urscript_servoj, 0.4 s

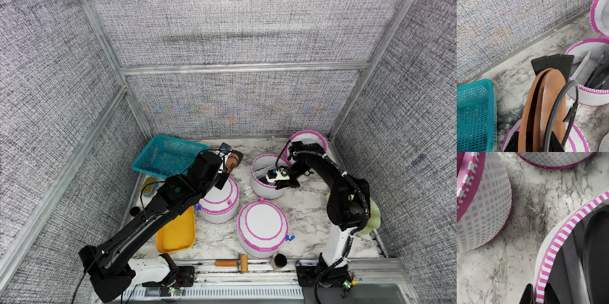R joints 9 112 93 -75 -32 -95, 337 -161 125, -14 51 -85, 98 22 -3, 7. L joints -44 73 82 -42 -21 2, 306 90 337, 80 -29 -53, -46 -86 -23, 22. Camera -104 47 903, 64 2 -77, 0 -100 -2
servoj([0.1656, 1.9534, 1.6293, -1.3116, -0.5653, -1.6496]) # right
rq_move(236) # right
servoj([-0.7762, 1.2780, 1.4276, -0.7417, -0.3685, 0.0379]) # left
rq_move(194) # left

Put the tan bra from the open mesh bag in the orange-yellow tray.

servoj([0.3057, 1.7605, 1.3821, -1.0251, -0.5790, -1.2531]) # right
rq_move(255) # right
servoj([-0.7637, 0.9212, 1.1957, -0.9971, -0.6633, -0.1066]) # left
rq_move(255) # left
